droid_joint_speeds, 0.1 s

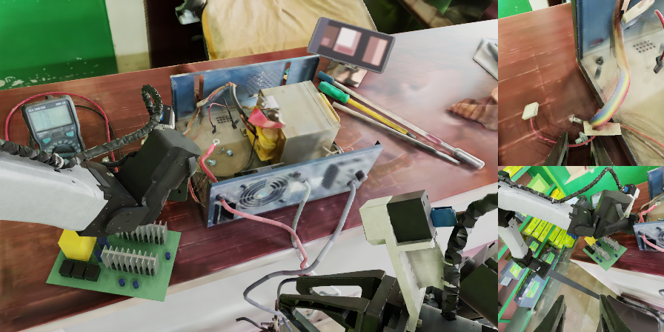R joints 120 64 48 -37 64 84, 6 -109 238, 64 68 -36, 47 -71 -53, 34. L joints -61 131 77 9 -34 -28, 340 -26 13, 77 -25 -59, -31 -95 -1, 24. Camera -81 3 573, 55 -25 -80, -26 -96 12

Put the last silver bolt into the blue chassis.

[0.00, 0.00, 0.00, 0.00, 0.00, 0.00, 0.63, 0.00, -0.01, -0.04, 0.05, 0.00, 0.06, 0.74]
